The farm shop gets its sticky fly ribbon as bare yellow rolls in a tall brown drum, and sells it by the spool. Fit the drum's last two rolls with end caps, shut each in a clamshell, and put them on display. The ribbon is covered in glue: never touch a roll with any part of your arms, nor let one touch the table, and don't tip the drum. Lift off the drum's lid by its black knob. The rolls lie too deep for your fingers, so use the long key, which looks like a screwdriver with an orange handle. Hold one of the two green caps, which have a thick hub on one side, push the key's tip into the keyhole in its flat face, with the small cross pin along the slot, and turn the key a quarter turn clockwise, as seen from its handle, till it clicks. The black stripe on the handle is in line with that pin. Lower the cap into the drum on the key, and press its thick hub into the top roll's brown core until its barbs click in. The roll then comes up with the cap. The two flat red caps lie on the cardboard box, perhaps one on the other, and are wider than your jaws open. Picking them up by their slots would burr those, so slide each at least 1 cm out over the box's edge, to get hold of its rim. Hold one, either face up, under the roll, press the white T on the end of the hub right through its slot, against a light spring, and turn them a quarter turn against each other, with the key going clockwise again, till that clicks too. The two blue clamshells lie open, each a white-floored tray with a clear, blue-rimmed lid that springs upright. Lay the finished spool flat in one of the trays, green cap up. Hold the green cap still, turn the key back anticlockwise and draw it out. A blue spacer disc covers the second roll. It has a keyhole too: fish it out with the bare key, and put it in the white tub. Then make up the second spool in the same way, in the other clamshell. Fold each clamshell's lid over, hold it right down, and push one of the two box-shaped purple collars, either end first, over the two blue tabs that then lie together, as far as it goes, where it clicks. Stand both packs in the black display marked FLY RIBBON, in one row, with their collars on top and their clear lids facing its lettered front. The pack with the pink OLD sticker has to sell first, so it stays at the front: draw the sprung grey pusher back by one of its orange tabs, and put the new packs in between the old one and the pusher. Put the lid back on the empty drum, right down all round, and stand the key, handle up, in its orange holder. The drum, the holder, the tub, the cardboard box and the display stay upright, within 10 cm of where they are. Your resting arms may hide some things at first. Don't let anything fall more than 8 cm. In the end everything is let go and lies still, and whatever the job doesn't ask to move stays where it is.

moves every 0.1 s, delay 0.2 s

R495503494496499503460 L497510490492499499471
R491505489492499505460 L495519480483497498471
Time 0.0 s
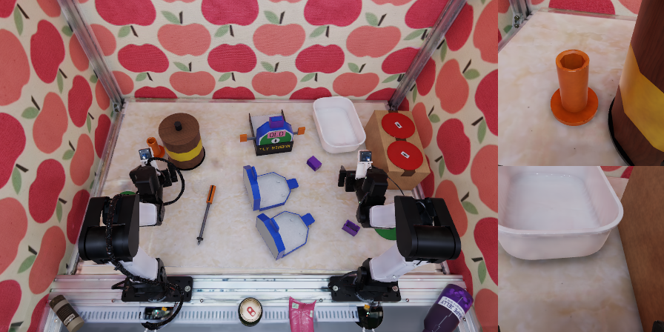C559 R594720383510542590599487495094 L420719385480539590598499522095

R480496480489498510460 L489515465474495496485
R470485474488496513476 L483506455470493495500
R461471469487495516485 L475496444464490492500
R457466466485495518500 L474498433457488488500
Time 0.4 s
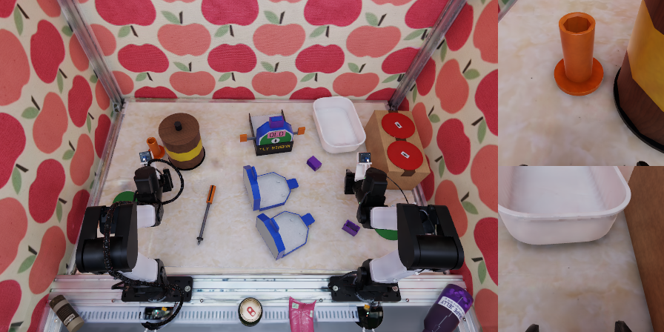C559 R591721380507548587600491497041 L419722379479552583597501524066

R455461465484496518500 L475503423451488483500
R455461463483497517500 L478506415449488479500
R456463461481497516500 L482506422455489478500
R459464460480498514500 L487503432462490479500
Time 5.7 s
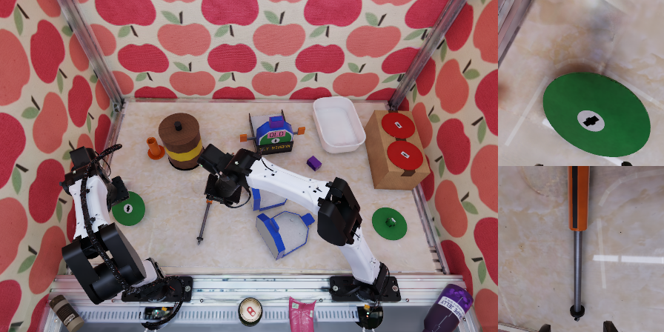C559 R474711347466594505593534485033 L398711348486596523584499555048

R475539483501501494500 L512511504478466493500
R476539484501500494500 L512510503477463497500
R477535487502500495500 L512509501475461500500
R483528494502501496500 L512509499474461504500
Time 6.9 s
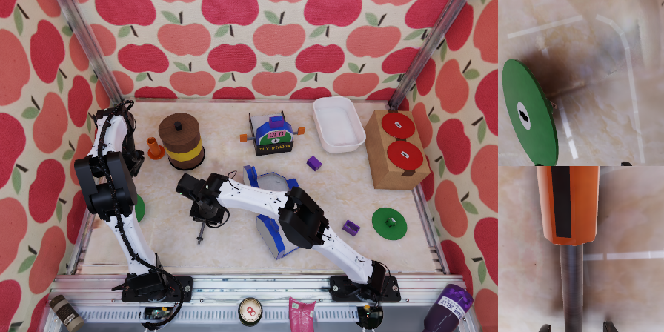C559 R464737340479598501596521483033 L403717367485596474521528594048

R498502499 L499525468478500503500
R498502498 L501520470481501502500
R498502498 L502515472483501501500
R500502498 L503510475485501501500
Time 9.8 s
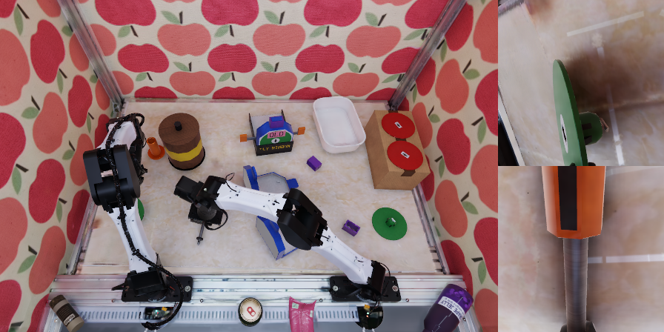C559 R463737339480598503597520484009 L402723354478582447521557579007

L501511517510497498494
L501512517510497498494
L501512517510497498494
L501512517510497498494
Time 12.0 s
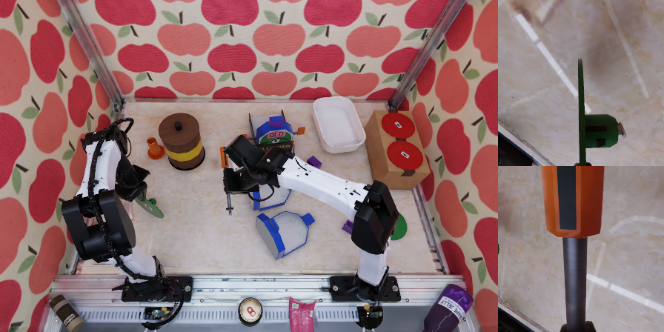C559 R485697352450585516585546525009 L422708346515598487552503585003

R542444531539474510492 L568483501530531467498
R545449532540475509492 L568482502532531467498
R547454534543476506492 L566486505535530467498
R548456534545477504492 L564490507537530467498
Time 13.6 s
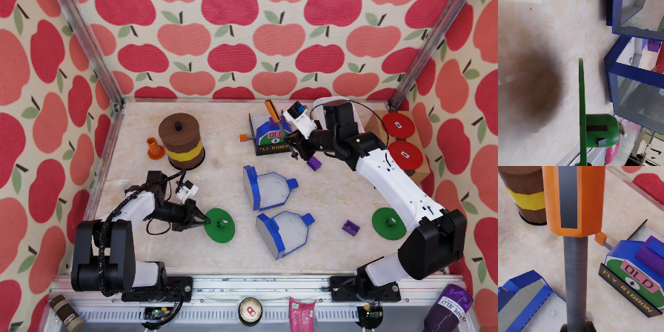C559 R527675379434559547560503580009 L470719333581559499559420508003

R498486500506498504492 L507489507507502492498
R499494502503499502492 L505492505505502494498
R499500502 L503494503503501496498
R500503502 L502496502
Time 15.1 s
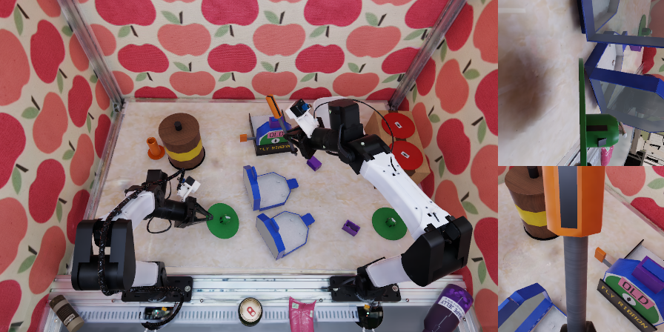C559 R526669378430552549558500582009 L472716335585552502552415500003

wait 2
L500502502
L500504504502500501498
L500510504
L499517505
L499523502
L499526500
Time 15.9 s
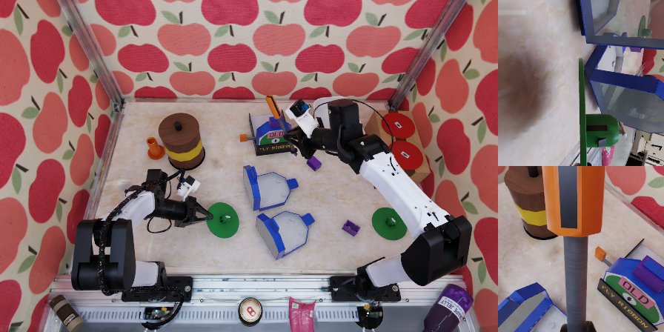C559 R526669379430553549558500582009 L472717336585552503552415499003

L499521500
L499516501500500501498
L499512500500499501531
L499510498498499502531
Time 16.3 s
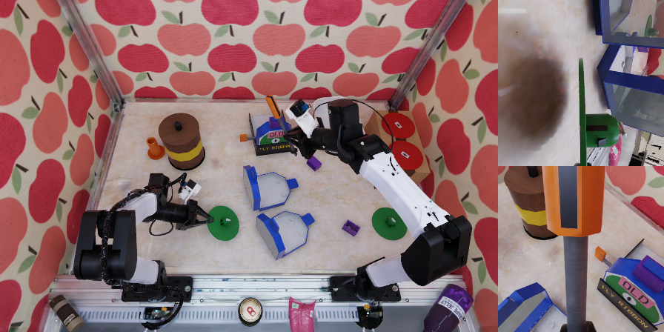C559 R526669379431553549558500582009 L472722335585552502552415500003

L497510497497499504522
L496510498497499506500
L493513498496498512500
L491515498496498516500
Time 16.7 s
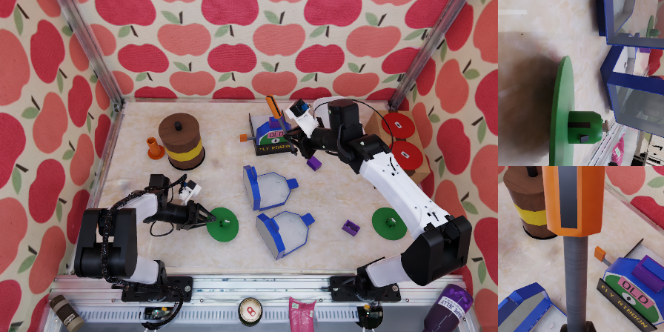C559 R526669379431553549558500582009 L472723335585552502552415499033

L489516498497498521500
L486515500498498524500
L485515502498498524500
L484514504499498524500
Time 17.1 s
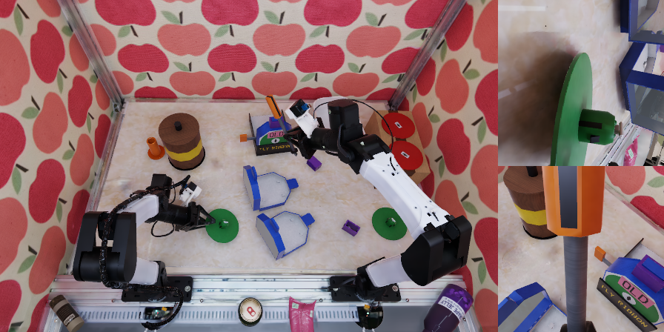C559 R526669379431553549558500582009 L471726334578562501562422501033

L482513501499499520500
L480512498498499517500
L477496496497499512500
L476480495497500509500
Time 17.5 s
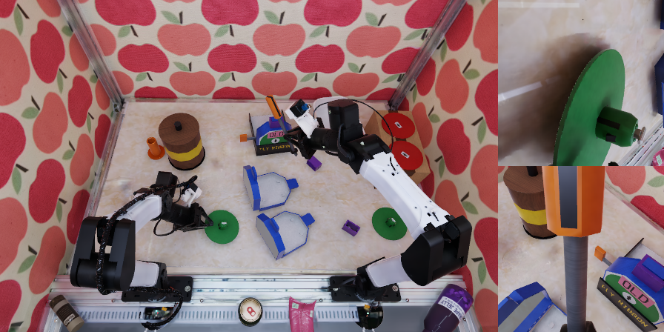C559 R526669379431553549558500582009 L468729333566575499575434500033

L474465504501500509500
L474460508503501509500
L475462518506501513500
L475466526508500515500
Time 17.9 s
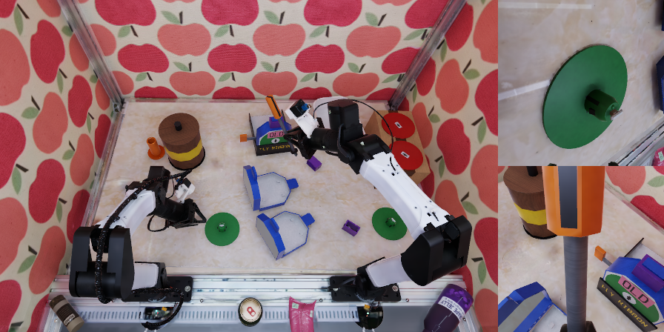C559 R526669379431553549558500582009 L463722335561579501579439501033

L475467539512499519525
L474467550515498521525
L474467558517497522514
L474469561517496523500
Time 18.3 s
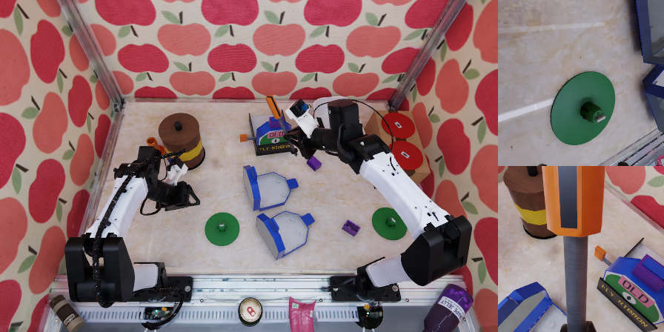C559 R526669379431553549558500582009 L457708345553584512585448493051

L474469561517495522500
L474467563519494522500
L473465565520493521500
L474462567522492521500
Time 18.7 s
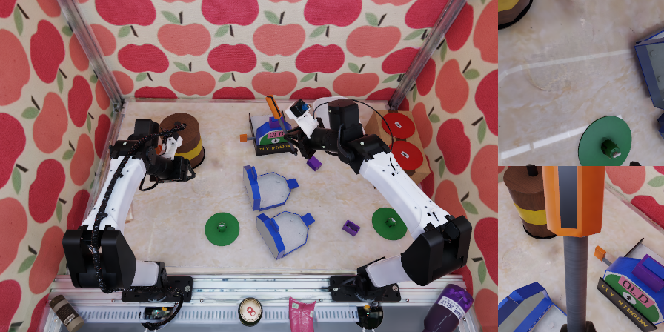C559 R526669379431553549558500582009 L452695363537588528593465486058

L474460569523491520500
L475458570524490519500
L477461565522490517500
L479464559520490515500
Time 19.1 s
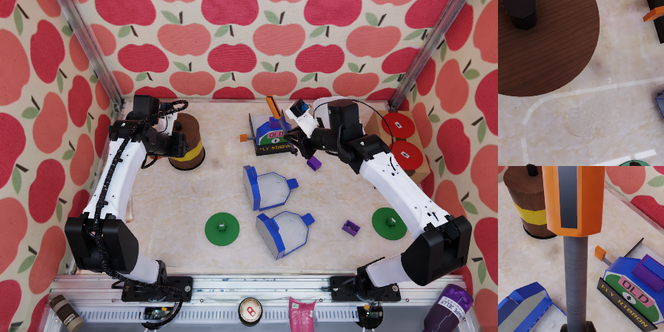C559 R526669379431553549558500582009 L447684380522586546597483486058

L483473546516492511500
L487479536513494508500
L490486525510495506500
L492488521508496505500
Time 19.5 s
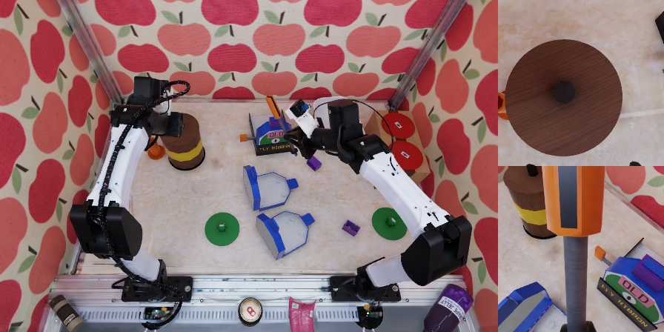C559 R526669379431553549558500582009 L444676393511581558599494490058

L493490518508496504500
L494490517507497504500
L494491516507497504500
L494491516507497504500
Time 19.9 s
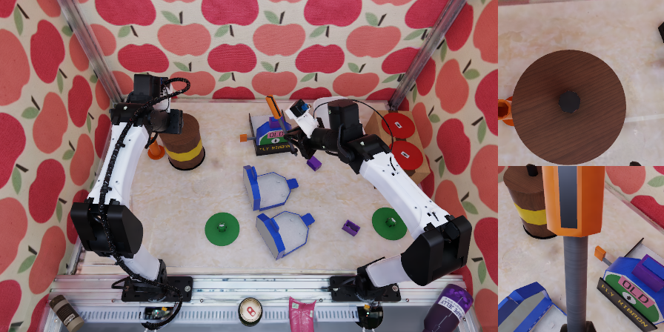C559 R526669379431553549558500582009 L443675395510580559599495490058

L495491515506497503500
L497493511505498502500
L498495506503499501500
L499498502
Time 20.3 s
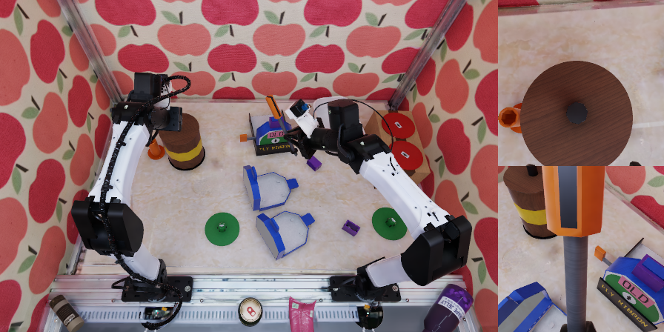C559 R526669379431553549558500582009 L442674398506578563600499492058

hold
hold
hold
L501503503501500500489
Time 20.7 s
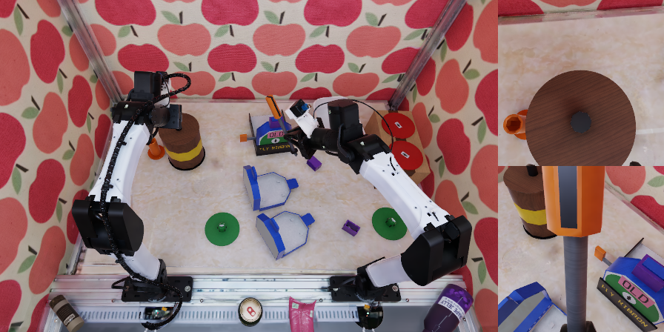C559 R526669379431553549558500582009 L442673399505576565600500493058

L501506508503500500489
L501518515503500500494
L502533518
L502543518
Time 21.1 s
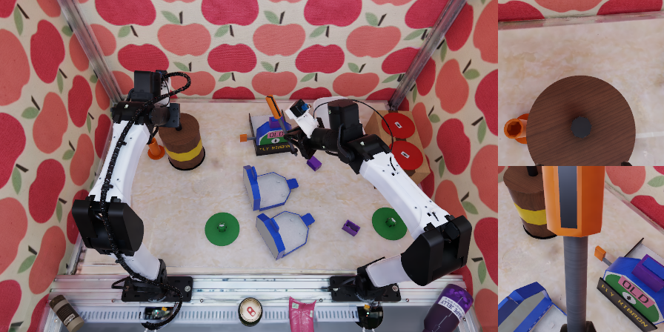C559 R526669379431553549558500582009 L442672401505574567600500493048

L502543516
L502534513
L501526511
L501517507
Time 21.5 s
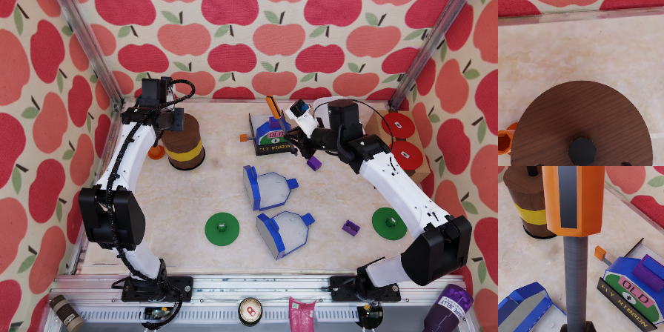C559 R526669379431553549558500582009 L442684406505575566600500493048

L501517504
L501518502498500500500
L501520500
L501522499496500500500
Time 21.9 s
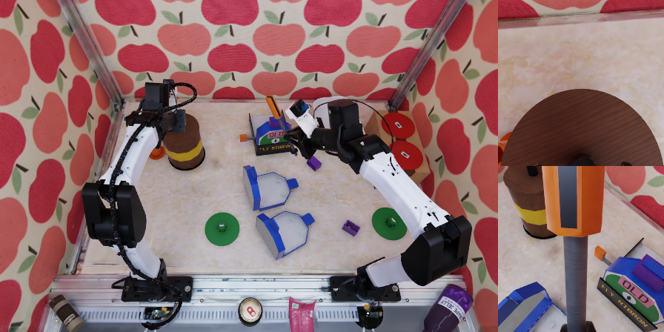C559 R526669379431553549558500582009 L442687409505573568600500493048

L500520498497500500500
L500520497496500500500
L500520496496500500500
L500519496496500500500
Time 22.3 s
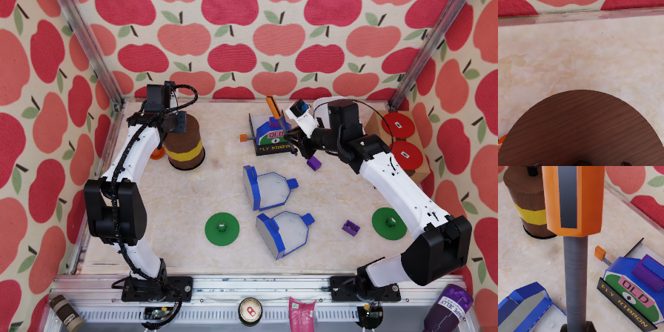C559 R526669379431553549558500582009 L442690409505574567600500493048

L500518495496500500500
L500515496496500500500
L500513496497500500500
L500513496497500500500
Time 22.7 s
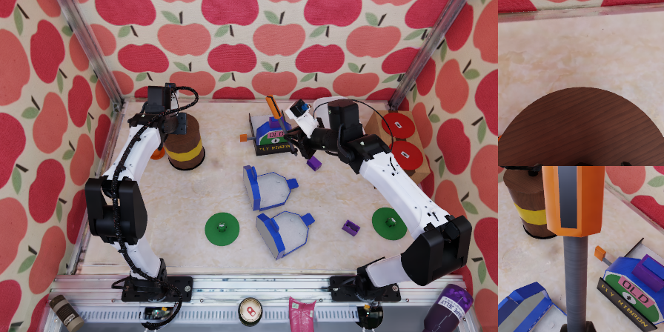C559 R526669379431553549558500582009 L442692409505574567600500493048

L500512496497500500500
L500510496
L500507497
L501504498
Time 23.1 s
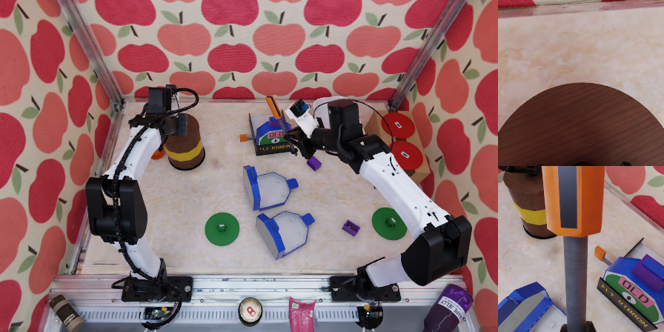C559 R526669379431553549558500582009 L442694409505575565600500493048

L501502498
hold
hold
L500500500500500500460
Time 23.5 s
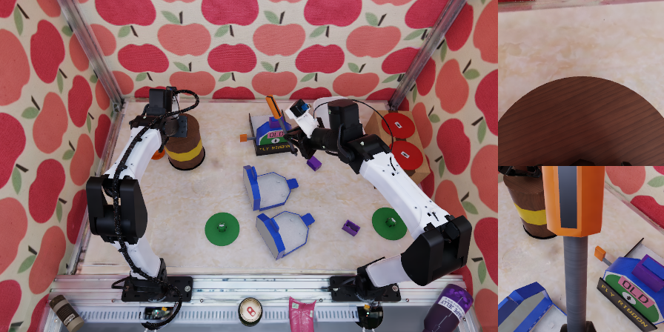C559 R526669379431553549558500582009 L442695408505576565600500493048

L500500500500500500460
L500500500500500500472
L500499500500500500478
L500499500500500500478
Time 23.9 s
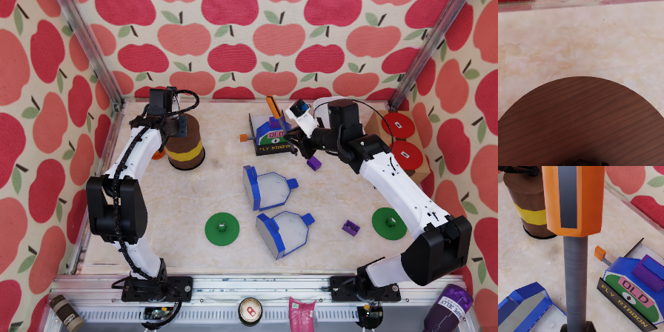C559 R526669379431553549558500582009 L442695408505576565600500493023

L500499500500500500478
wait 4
L500499498
L500498497498500500490
L500492497
L500486496
L495480492
L490475488500499500490
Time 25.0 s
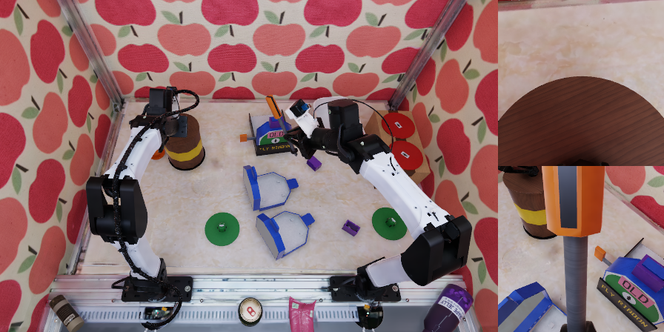C559 R526669379431553549558500582009 L442695408505577564600500493023

L475474475501497500490
L461471462502494500490
L448469451503492500490
L447471449503492500490
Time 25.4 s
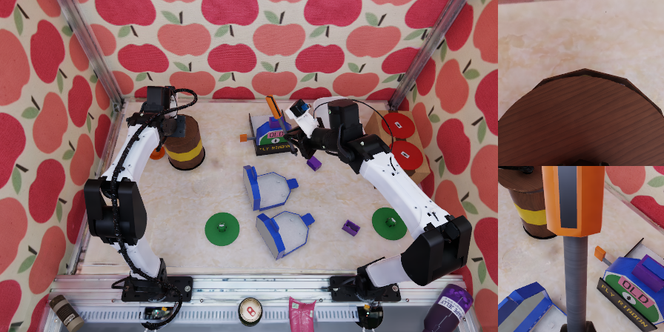C559 R526669379431553549558500582009 L440693405503579561600500494023

L452478454504493500490
L457487459504494500490
L462502466505493500490
L466511473506492501490
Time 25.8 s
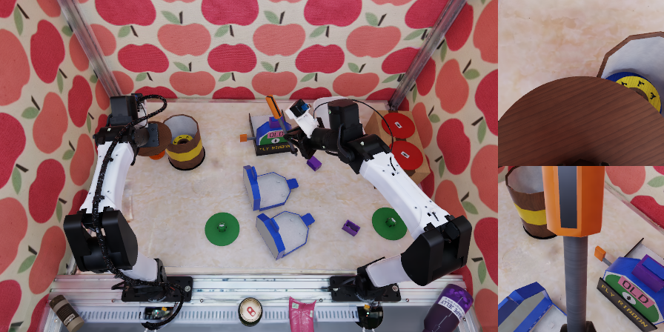C559 R526669379431553549558500582009 L421686390495577563600501507023

L474525484507492501490
L478532493509491502490
L481540499511491502490
L480542502512490503490
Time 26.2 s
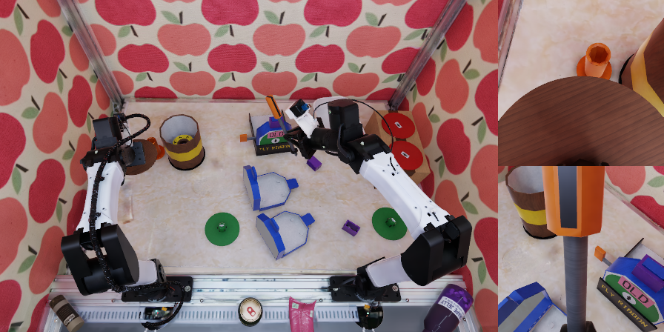C559 R526669379431553549558500582009 L411696379489579561599500517023

L478541504512489503490
L477541506512488503490
L480539507510490502490
L484536506508492502490
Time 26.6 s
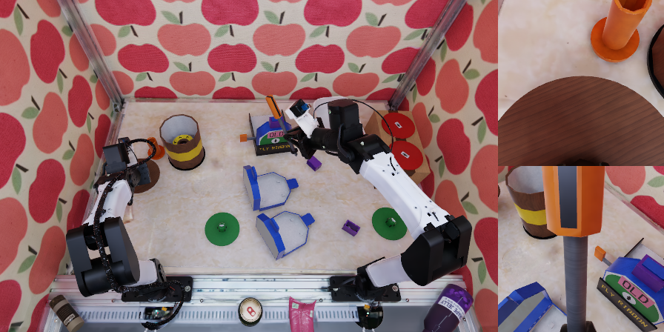C559 R526669379431553549558500582009 L409717374486579560597500524023

L487521509508495502490
L490512510508497502490
L491504509507497502490
L492503506505497501490
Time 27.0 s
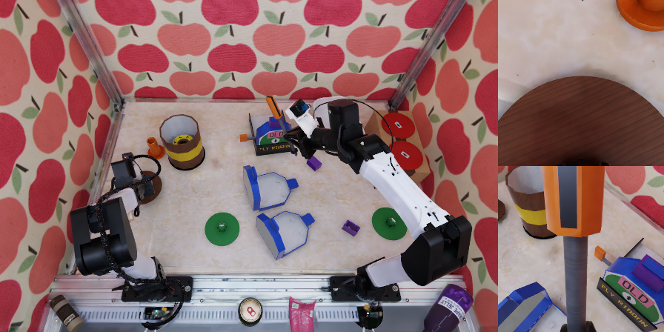C559 R526669379431553549558500582009 L407732373483579558596500529023

L494503502503497501490
L495503499
L495502497
L496502497
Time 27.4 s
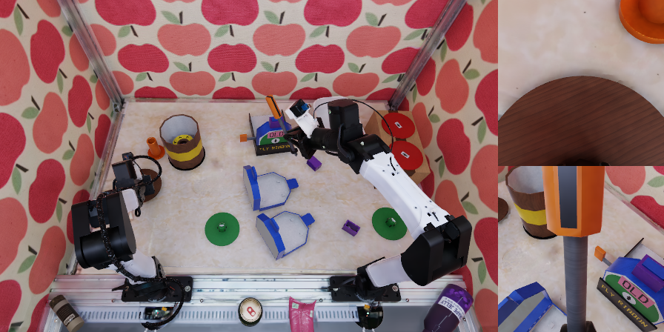C559 R526669379431553549558500582009 L406733375481576562596500529023

L496502497500498499536
L496502497500498499536
L496502497500498499530
L497502497
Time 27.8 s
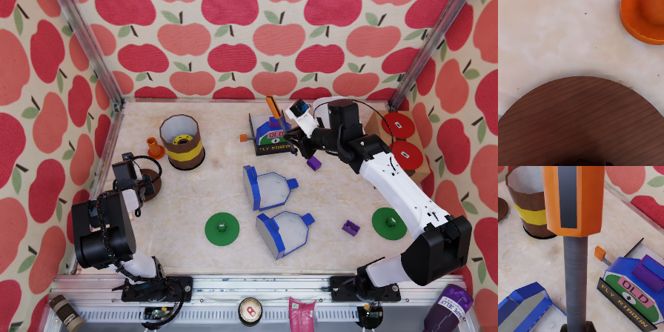C559 R526669379431553549558500582009 L406733375481576562596500529042

L498501499
hold
hold
L500500500
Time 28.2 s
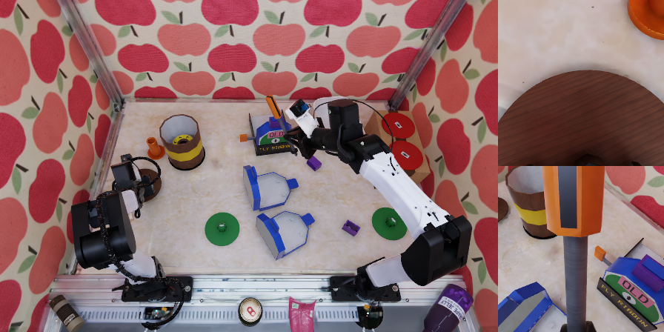C559 R526669379431553549558500582009 L405734374480577561595500531058

L501501498499500500500
L502498495497500499500
L503494491495500499500
L506479488494501498500
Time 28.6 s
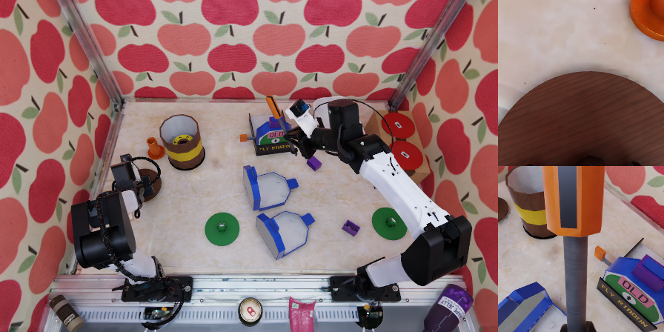C559 R526669379431553549558500582009 L405734374480576561595500531058

L509463487494501498500
L518445499494506498500
L529438508492510498500
L538438513489514498500
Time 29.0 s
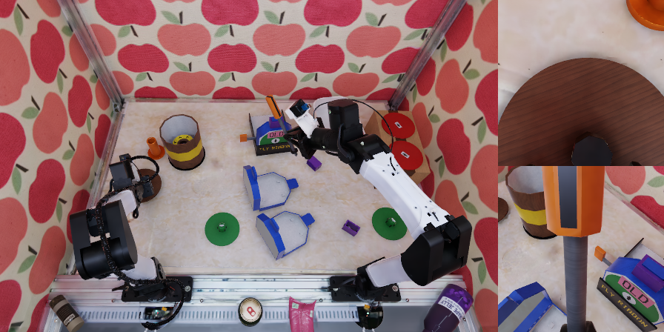C559 R526669379431553549558500582009 L406728371481579558595500531058

L543442511487515498500
L543446509486514498500
L544451509485514498500
L548460512484514498500
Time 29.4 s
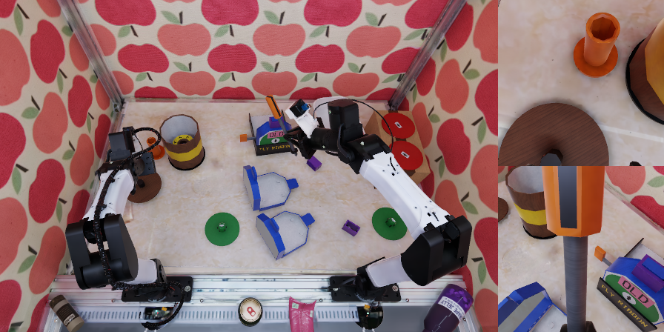C559 R526669379431553549558500582009 L415705381489580559598500519058

L550465514484514499500
L549471514486513500500
L545474514488512500500
L534481508491509501500
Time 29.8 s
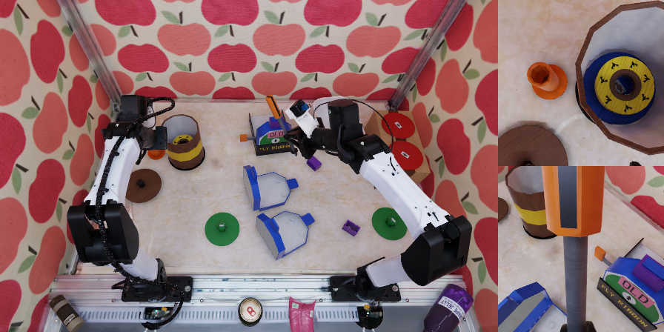C559 R526669379431553549558500582009 L430689392499584554600499503058

L524485505494507501500
L514492497495504501500
L507496494496502501500
L505497492497501500500
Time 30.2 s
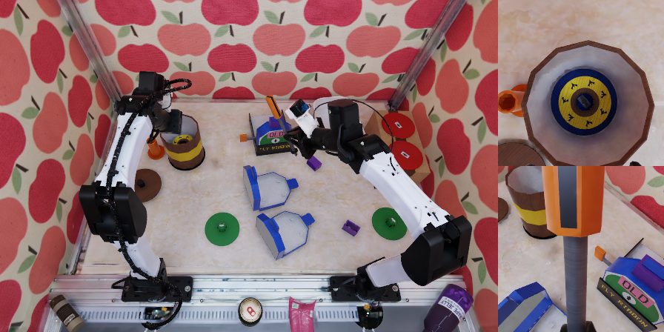C559 R526669379431553549558500582009 L440683398504586550600499494058

L504497493497501500500
L504497494
L504496495
L504496496
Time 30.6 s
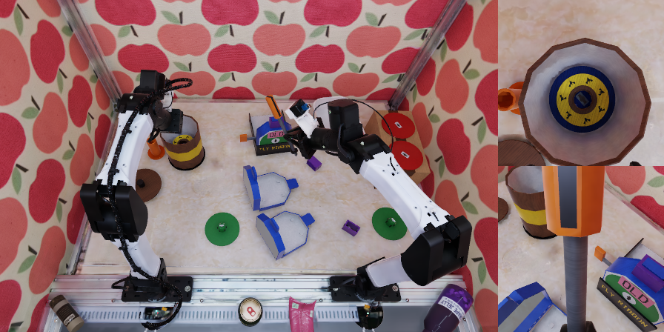C559 R526669379431553549558500582009 L441683398504587548600499494058

L503498497
L502500498
hold
hold
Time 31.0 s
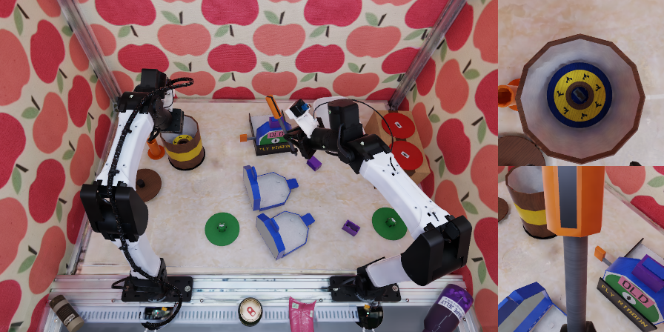C559 R526669379431553549558500582009 L441682397504588547600499493058

hold
hold
R496499498503495500492 L506497499502507499500
R492498497507490499492 L512494497503514499500
R483497495513480498492 L522487489506526498500
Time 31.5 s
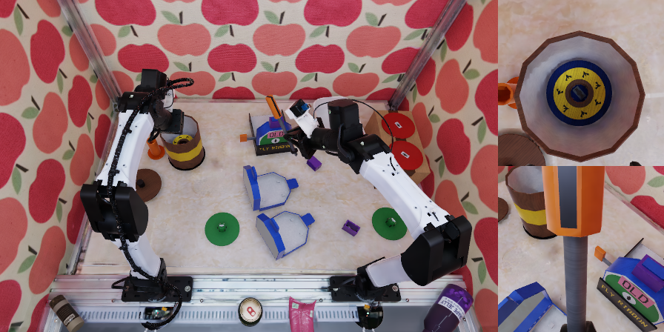C559 R526669379431553549558500582009 L442682396504588547600499493058

R476498494518472497492 L530481482509535496500
R468499493524464498492 L538472472515545495500
R463498492530459499492 L543463467520552494500
R461496491533457501492 L546459465525555494500
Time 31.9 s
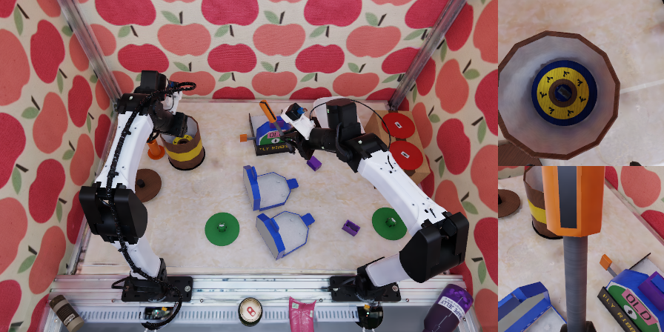C559 R522670378425551542543490589009 L447681394516587546596497472058

R460494490535457503492 L547460465528555494500
R463494489532461505492 L546464464531554494500
R467496488528466506492 L545465464533553493500
R475498489520474506492 L545463464536551493500
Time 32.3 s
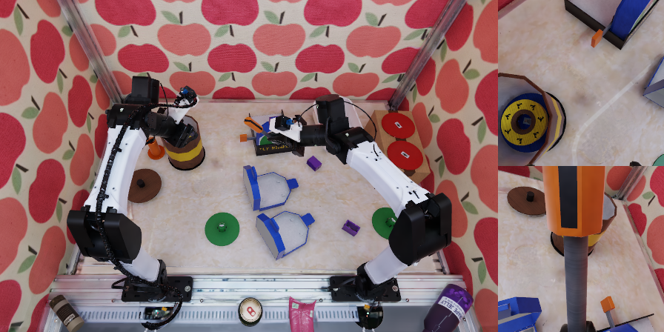C559 R513671378413543525508464593009 L459671383544577547572502431058

R481499490514481505492 L544461464539550492500
R488499492507488504492 L543462463541548491500
R493499493503493503492 L543462461542547490500
R495499494500495502492 L540466463539541490500
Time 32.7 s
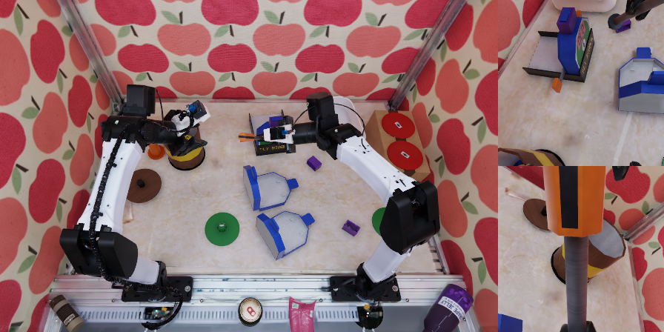C559 R506671377408536512490446583009 L469663374568560541535522409058

R495501494499496501492 L535469466535536490500
R496501494498496501492 L525477473526526491500
R496502494497496501492 L517484479518518493500
R496503495497497501492 L510490484511512495500
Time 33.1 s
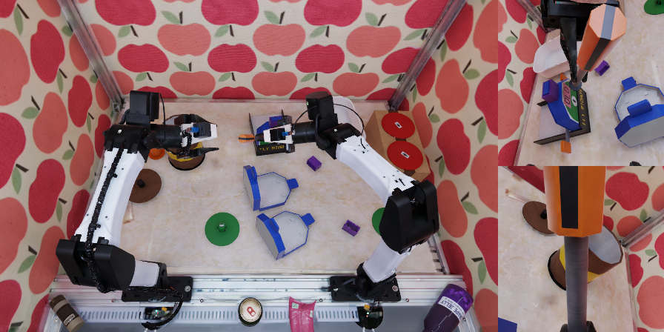C559 R506670377407535511489443581009 L480655366585543530505550413058

R498504496497498500492 L506492487507508496500
R499503497 L504493488505506496500
R500502498 L503494489504505496500
R501502499 L503494489504505496500
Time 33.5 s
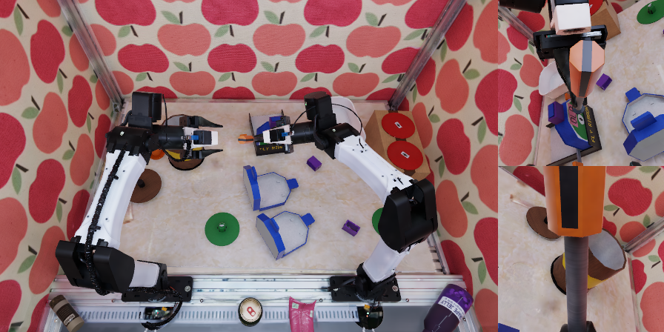C559 R504670376406534508487443581009 L482654364588539526499558418058

R501502499 L503495489503505496500
L502495491503504497500
L502497495502502498500
L501499498
